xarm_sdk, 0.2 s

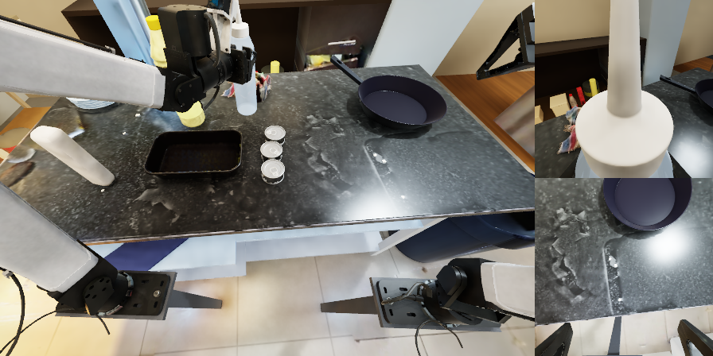R 279 -356 305, 47 1 -88, 0 -100 -1, 95. L 494 80 233, 91 -37 -18, -38 -93 -1, 57. Camera -21 2 459, 56 3 -83, 3 -100 -1
right.set_servo_cartesian([278.6, -356.3, 305.1, -179.4, -27.8, -0.1])
right.set_gripper_position(850)
left.set_servo_cartesian([493.9, 79.9, 232.6, -175.4, -79.6, -26.8])
left.set_gripper_position(511)

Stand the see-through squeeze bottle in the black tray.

left.set_servo_cartesian([457.8, 104.6, 235.9, -178.5, -80.6, -16.3])
left.set_gripper_position(143)
